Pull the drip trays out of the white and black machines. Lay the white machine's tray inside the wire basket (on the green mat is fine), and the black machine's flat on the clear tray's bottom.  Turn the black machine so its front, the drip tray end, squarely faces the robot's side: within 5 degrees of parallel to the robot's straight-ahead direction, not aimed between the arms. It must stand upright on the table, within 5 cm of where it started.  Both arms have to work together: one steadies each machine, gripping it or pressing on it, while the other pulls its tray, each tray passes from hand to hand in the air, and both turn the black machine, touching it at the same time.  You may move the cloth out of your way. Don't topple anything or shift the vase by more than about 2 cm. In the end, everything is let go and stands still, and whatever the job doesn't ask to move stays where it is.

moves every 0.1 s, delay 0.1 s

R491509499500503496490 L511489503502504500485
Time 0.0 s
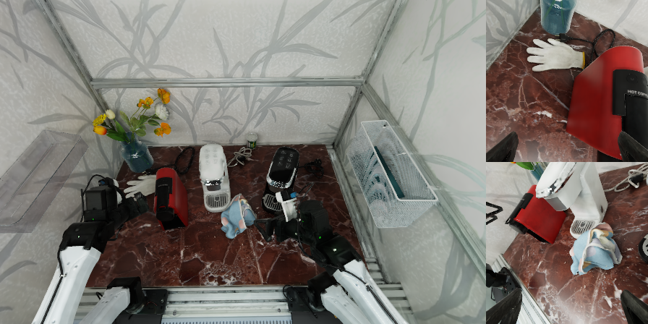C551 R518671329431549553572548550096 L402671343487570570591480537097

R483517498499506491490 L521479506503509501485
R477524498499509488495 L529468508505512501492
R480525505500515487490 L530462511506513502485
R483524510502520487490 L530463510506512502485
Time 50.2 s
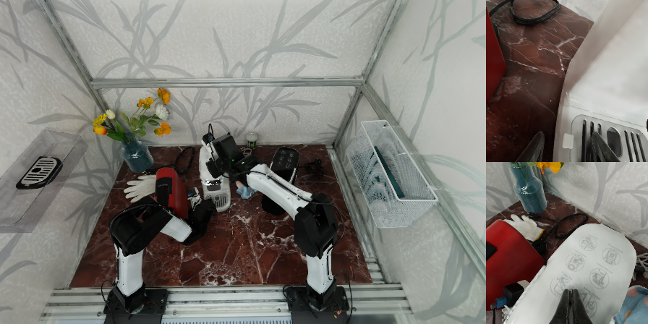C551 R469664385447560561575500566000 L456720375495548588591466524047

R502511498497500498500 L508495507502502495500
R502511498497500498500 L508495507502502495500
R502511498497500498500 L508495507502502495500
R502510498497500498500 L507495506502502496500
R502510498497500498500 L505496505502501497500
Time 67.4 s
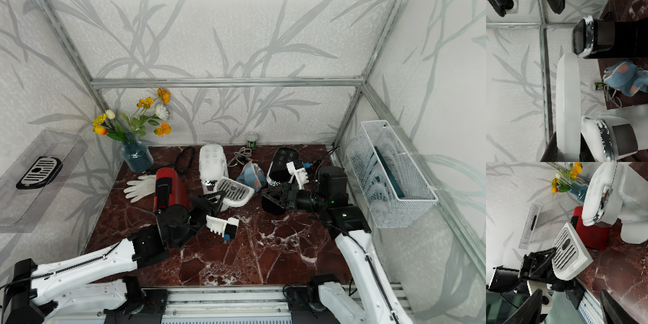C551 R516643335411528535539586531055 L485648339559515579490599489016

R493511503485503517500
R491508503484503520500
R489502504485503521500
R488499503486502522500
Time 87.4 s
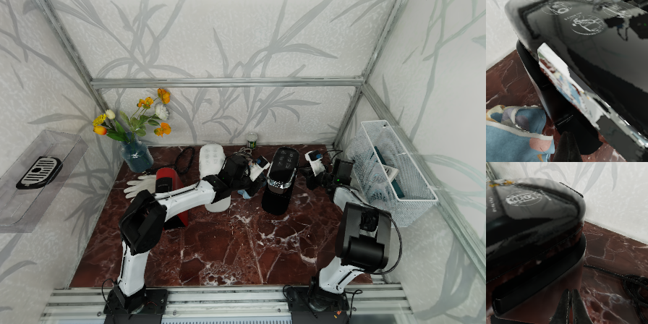C551 R560685390448543574582501557000 L521684378572553546553500416000

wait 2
R496500503 L506500499
R492500506 L512500499
R491499508500498500500 L514500496
R493497510500497500500 L511501493499498501500
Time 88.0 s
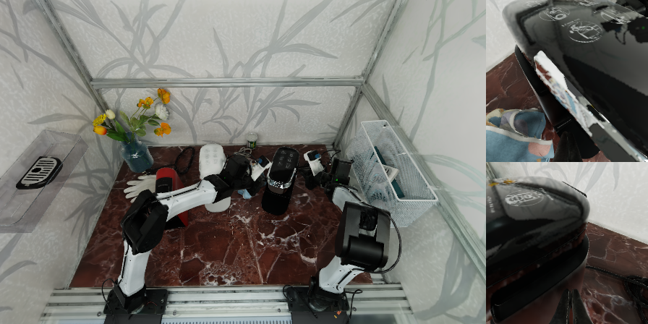C551 R559686391448543574582501557000 L524683378572552546553501415000

R496494511501496500500 L506502492499497501500
R494492511502495500500 L505502492499496500500
R492491509502493500500 L506502489499497500500
R490491508502491500500 L507502487499498499500
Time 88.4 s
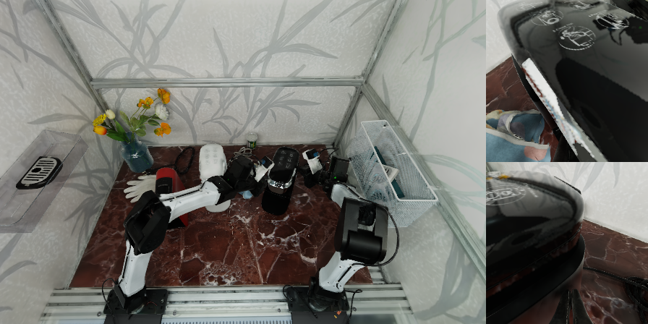C551 R559687394448544573582502557000 L525684378570552549557502418000

R488491507502490501500 L509501485499499499500
R485491506502489501500 L510501483499499498500
R483490505502488502500 L512501482
R482491504502487502500 L513500480499501498500
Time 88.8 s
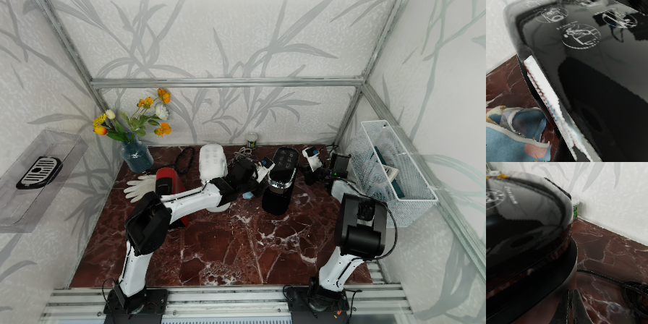C551 R560687397447545572581501559000 L525684378566552554562503421000

R482491501502488502500 L513499481499503498500
R483492497501490503500 L513499481498504498500
R483492495501491503500 L513499481498505497500
R483492495501491503500 L513499481498506497500
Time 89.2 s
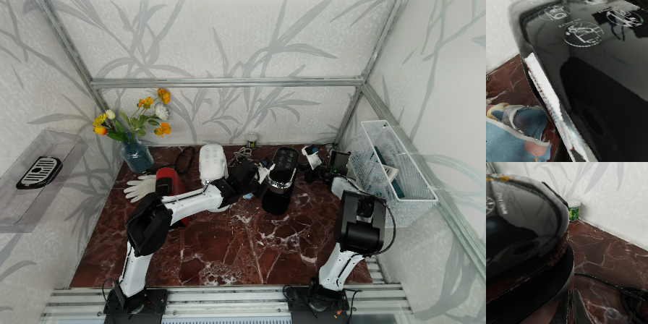C551 R559687399446545571579499561000 L525684378564552557565504424000

R483492495501491503500 L513499481498506497500
R483492495501492504500 L513499481499507498500
R484493495501492504500 L513499481499507498500
R485493495501493504500 L512497483499507498500
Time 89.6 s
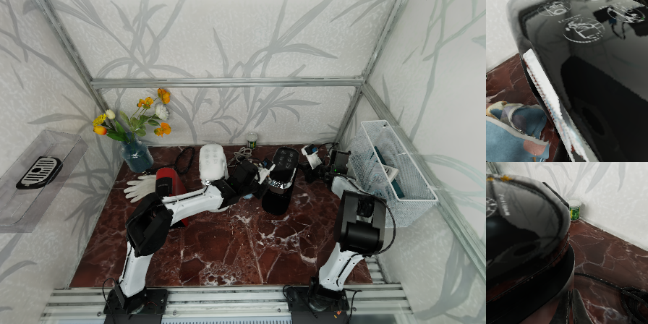C551 R559686399445546570578499562000 L525685377563553557565503424000

R485494496501493504500 L511495485499506497500
R487496496500494503500 L510493488500506497500
R490498496500496503500 L509492490500505497500
R494501496499497502500 L506490496501503497500
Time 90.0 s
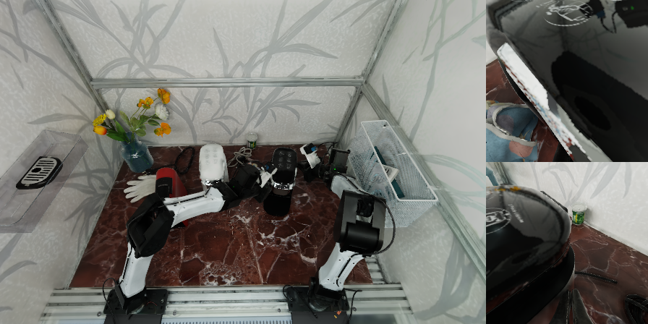C551 R557684399441543568575499566000 L527687374565554553563502422000

R498503496 L502489501501501497500
R500504497 L500489503502500497500
R500504497 L500489503502500497500
R501504498 L500489503502500497500
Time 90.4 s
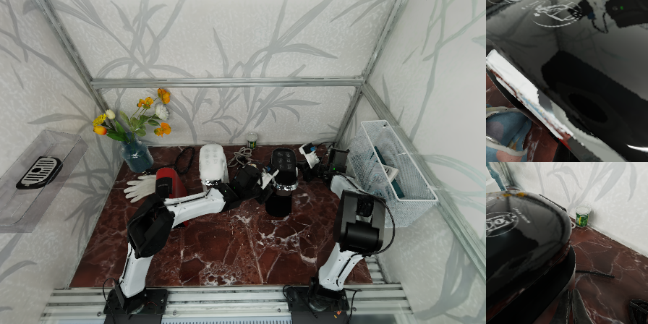C551 R555684398439542567574500567000 L528687372566554552561501421000

R500504497 L500489503502500497500
R500504497 L500489503501500497500
R501504498 L500490503
R501504498 L500490503
R500504498 L500490503
